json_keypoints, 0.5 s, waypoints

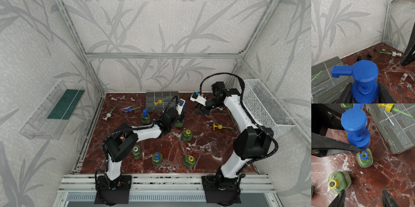R 372 -190 227, 21 58 -79, 91 -40 -5, 47. L 396 -109 222, 80 -57 -17, -58 -81 0, 32. Camera -115 56 886, 64 1 -77, 1 -100 -1
{"right": {"points": [347.3, -259.1, 321.5, 341.8, -176.3, 228.6, 402.9, -203.2, 225.1]}, "left": {"points": [299.3, -40.0, 242.3, 380.6, -129.7, 222.2, 410.7, -87.5, 222.0]}}

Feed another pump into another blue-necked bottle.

{"right": {"points": [347.3, -259.1, 321.5, 342.1, -176.5, 228.5, 402.6, -203.2, 225.0]}, "left": {"points": [301.6, -42.4, 232.0, 391.6, -118.8, 208.5, 403.2, -102.5, 208.5]}}
